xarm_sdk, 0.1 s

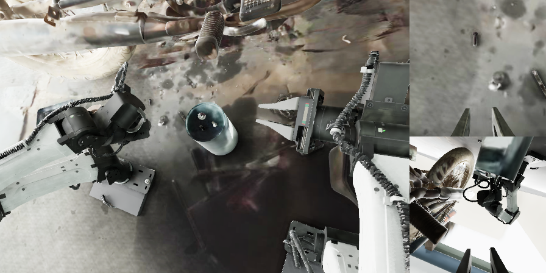R 198 -100 244, -3 99 -14, -94 -7 -32, 22. L 145 258 57, 35 15 -92, 42 -91 2, 25. Camera 49 -192 712, 16 37 -92, 33 -90 -30
right.set_servo_cartesian([198.1, -99.9, 244.2, -112.6, 69.5, -19.6])
right.set_gripper_position(199)
left.set_servo_cartesian([144.8, 257.8, 57.3, 179.1, -22.5, 25.2])
left.set_gripper_position(229)

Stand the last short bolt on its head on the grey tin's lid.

right.set_servo_cartesian([198.2, -99.9, 244.0, -112.7, 69.5, -19.7])
right.set_gripper_position(200)
left.set_servo_cartesian([203.0, 280.9, 44.4, 178.1, -28.3, 21.3])
left.set_gripper_position(220)
